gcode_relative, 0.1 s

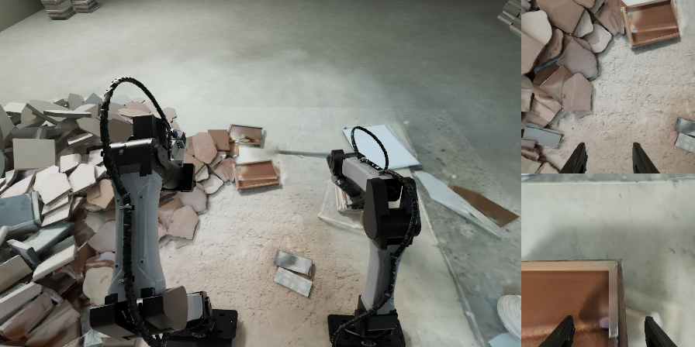R 394 -302 86, 2 -67 -74, -100 1 -4, 61. L 276 268 318, 46 -3 -89, -1 -100 3, 40. Camera -101 43 824, 64 4 -77, 4 -100 -2

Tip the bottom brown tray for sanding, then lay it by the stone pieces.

T1 G91 G1 X-0.5 Y-0.3 Z6.1 A0.0 B0.0 C0.0 S61.7
T2 G91 G1 X0.0 Y0.0 Z0.0 A0.0 B0.0 C0.0 S38.9
